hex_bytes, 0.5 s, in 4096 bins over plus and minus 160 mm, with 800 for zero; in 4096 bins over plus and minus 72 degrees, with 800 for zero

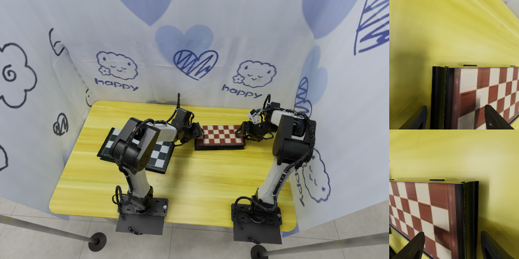R 249 849 531, -57 79 20, 81 59 -3, 65. L 27 850 535, 51 76 41, 81 -58 8, 65. Camera 889, 2 83 55, 100 -2 0

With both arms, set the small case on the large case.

7CF74D87E80B7D27C84CE7418A882E7EF7D88444C5
